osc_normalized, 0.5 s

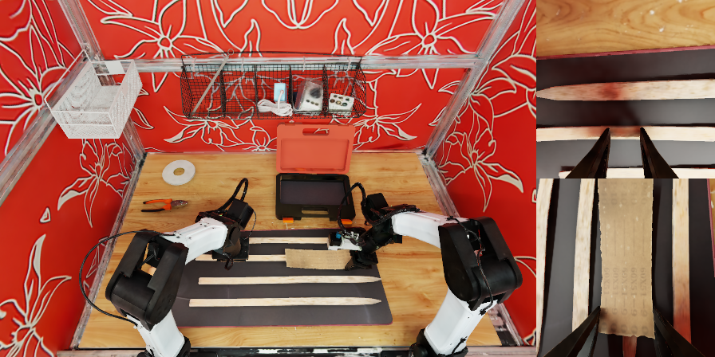R 281 -162 20, -4 46 -89, 100 0 -4, 58. L 294 180 20, 20 0 -98, -2 -100 -1, 37. Camera -124 69 875, 65 0 -76, -1 -100 -1

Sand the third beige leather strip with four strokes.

[-0.003, -0.313, -0.003, -0.088, 0.003, -0.003, 0.13, 0.000, 0.000, 0.000, 0.000, 0.000, 0.000, 0.23]
